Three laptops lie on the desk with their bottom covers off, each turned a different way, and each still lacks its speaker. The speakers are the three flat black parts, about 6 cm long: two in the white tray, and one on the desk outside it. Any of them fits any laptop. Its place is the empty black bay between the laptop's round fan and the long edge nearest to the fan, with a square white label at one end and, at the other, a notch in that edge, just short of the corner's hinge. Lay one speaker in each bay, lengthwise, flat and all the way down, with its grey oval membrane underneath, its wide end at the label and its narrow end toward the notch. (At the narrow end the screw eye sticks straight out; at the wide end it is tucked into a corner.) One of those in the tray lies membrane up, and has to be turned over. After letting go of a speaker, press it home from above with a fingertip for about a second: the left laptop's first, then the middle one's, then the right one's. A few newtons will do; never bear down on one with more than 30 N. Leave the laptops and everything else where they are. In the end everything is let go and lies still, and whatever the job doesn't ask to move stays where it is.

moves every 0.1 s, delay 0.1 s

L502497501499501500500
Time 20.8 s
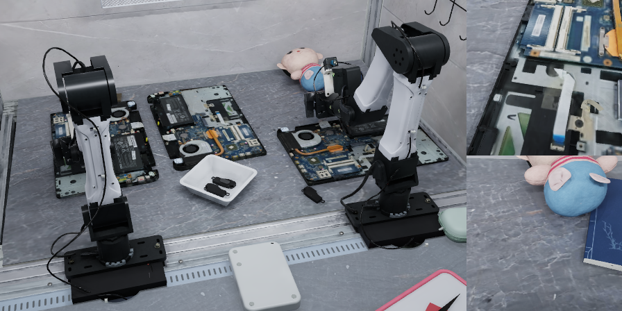C535 R559695591481538591598496522095 L406703547457550575588503548094

L505493503499502500500
L518489509495508501500
L530485516492515502500
L552486522486525503462
L567493521481533504462
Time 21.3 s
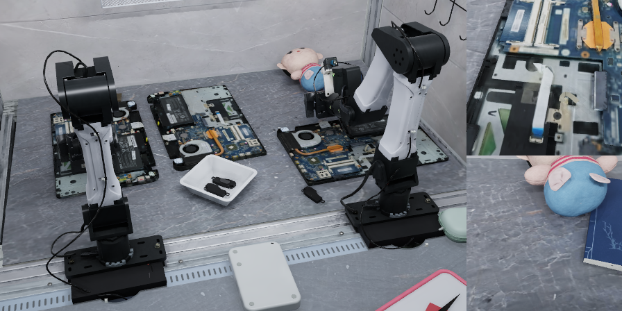C535 R559695591481538591598496522095 L413700550465554576592507538078

L582501511475539505479
L588506500472543506500
L589503485471544507500
L587499475472545507500
L582494461473546508500
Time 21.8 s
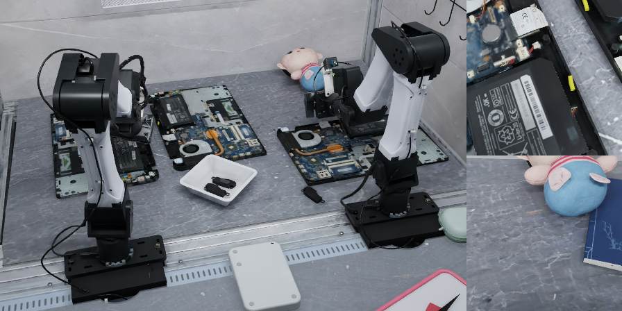C535 R559695591481538591598496522095 L447699553500575566597516482057

L578491451473546508500
L571487439474546509500
L565483431475546508500
L552481425476544508500
L542479423477541508500
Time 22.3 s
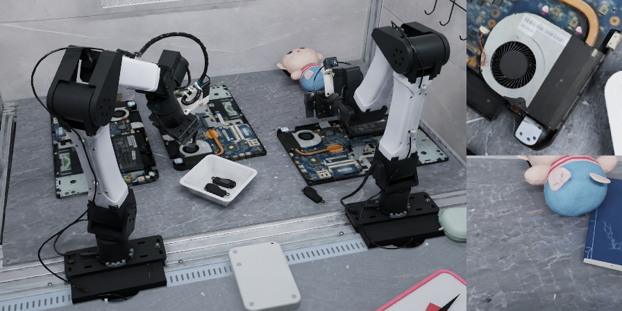C535 R559695591481538591598496522095 L477693536522591536568513428057

L528484433481533507500
L519489442484527505500
L508498459488517504500
L504501473492511502500
L504500485496507500500
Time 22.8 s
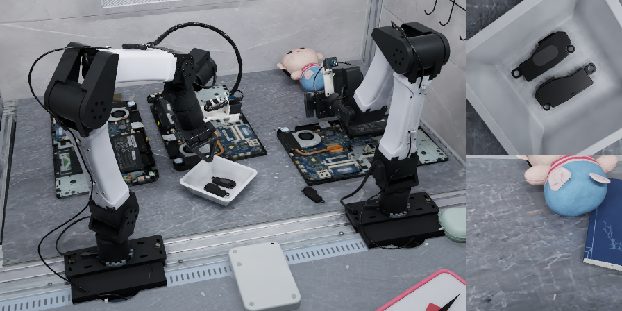C535 R559695591481538591598496522095 L485690518523596514542503409057

L504500489497505499500
L503500490497504499500
L502500491497503499500
L502500491497503499500
L502500491497503499500
L501500491497503499500
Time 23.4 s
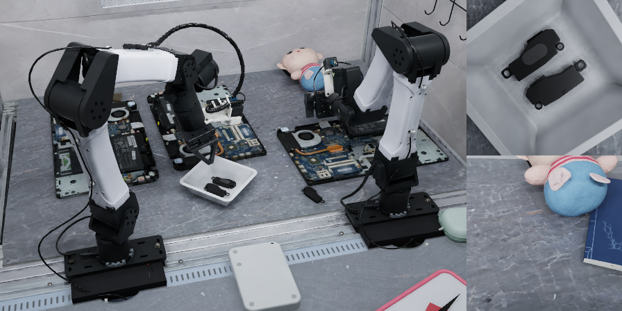C535 R559695591481538591598496522095 L486690517523596513539503408057

L501500492497502499500
L500501493
L499501495
L499500497
hold
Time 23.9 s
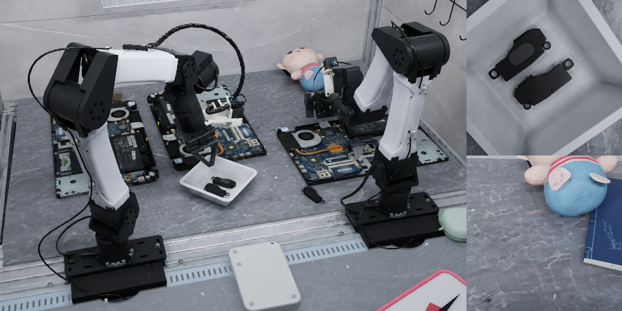C535 R559695591481538591598496522095 L486690515524596510538500407057

hold
hold
hold
L499501503500504501500
L499502505500509501500
L499504508499521501500
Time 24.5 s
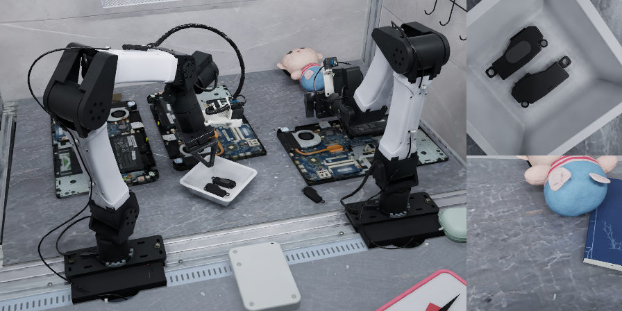C535 R559695591481538591598496522095 L486690515524597509534500406057

L500506512497532501500
L502507516497544498500
L503508517497553495500
L502509514498556491500
L502510512499556488500
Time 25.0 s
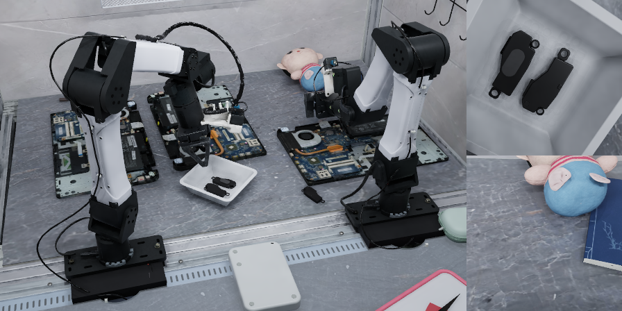C535 R559695591481538591598496522095 L485694522526596493487496401057

L503510506499548487500
L504510502499540487500
L506510497498527490500
L507509495498518493500
L507507495498510496500
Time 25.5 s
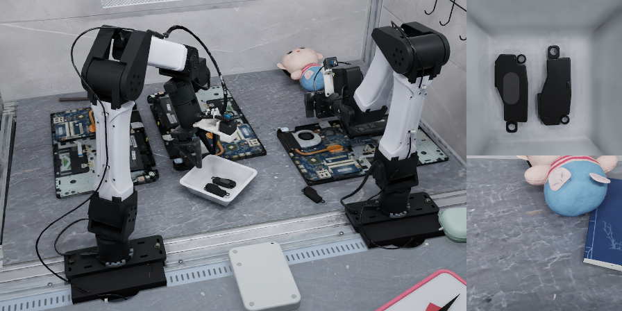C535 R559695591481538591598496522095 L486699524531593480445500417057

L505506496498505497500
L504506496497503498500
L503506496497502499500
L503506495496501499500
L502506495496500500500
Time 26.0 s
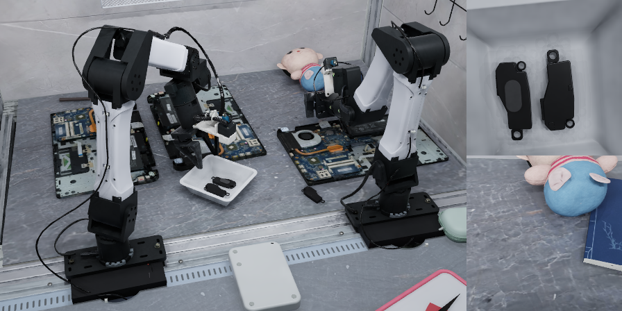C535 R559695591481538591598496522095 L486699524532593480441503419057

L502506495496500500500
L502506496496500500500
L501504496497500500500
L500502497
hold
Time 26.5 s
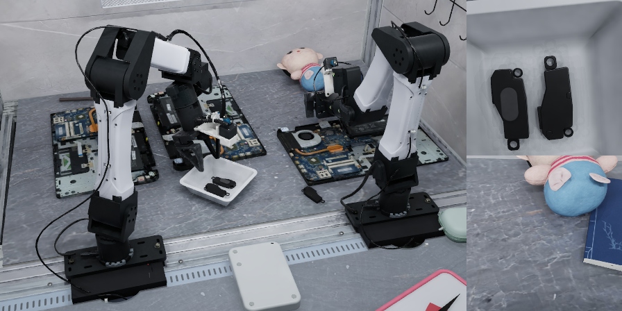C535 R559695591481538591598496522095 L487700523532592477441500419057

hold
hold
L499503501500499500479
L498507503501499499478
L498515502502499499488
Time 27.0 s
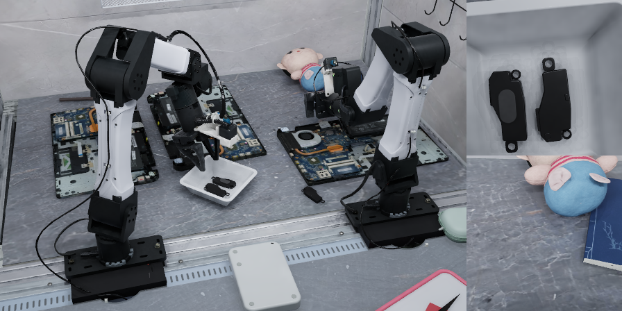C535 R559695591481538591598496522095 L487701522532592477441500419036

L498521502503499499500
L498524501
L498524502502499500500
L499521505
L500518506
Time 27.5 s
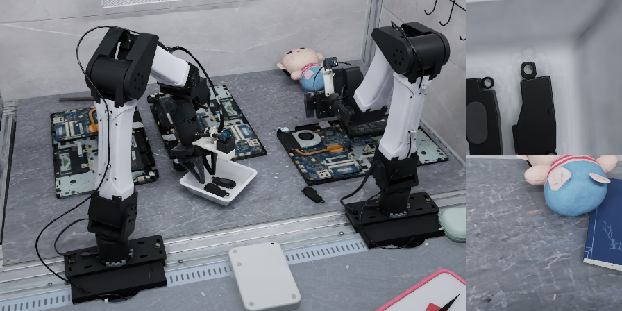C535 R559695591481538591598496522095 L486710519532592475441499419036

L501513506
L501511506
L501509506
L501509505
L501508505501500500500
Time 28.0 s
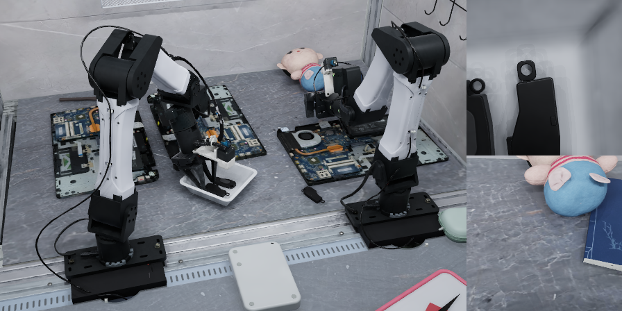C535 R559695591481538591598496522095 L486714520532592477441500419036

L500508504
L500507504
L500506504
L500505504
L499506503
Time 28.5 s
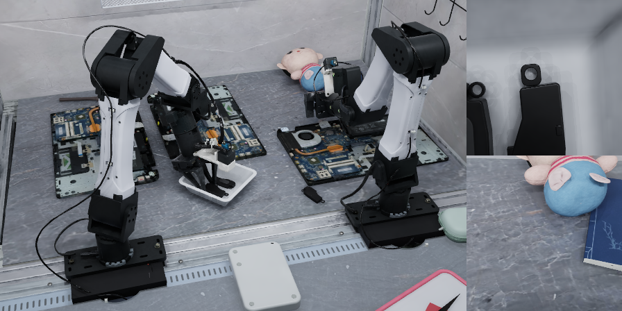C535 R559695591481538591598496522095 L486715520532591476441500419036

L499505503
L499505503
L498505503
L498505503
L498505503
L498505503
L498505503
L498505503
L498505503
L498505503
L498505503
L498505503
L498505503
L498505502501500501483
L498505503501500501483
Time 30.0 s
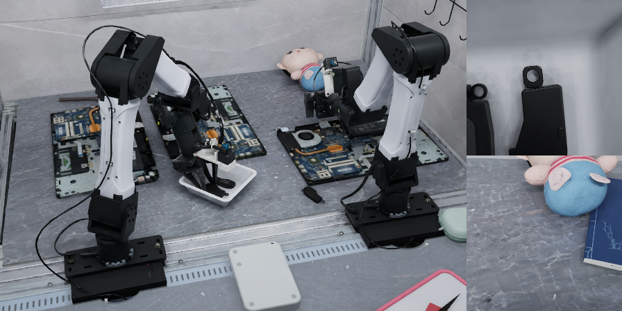C535 R559695591481538591598496522095 L487715520534591476441501419028

L497505502501500502490
L497505503501500502495
L497505502501500502495
L497505502501500502495
L496505502501500502505
L496505502
L496503502
L496502501
L497495502
L497489503
L497474503
L497459503
L495445510501495504500
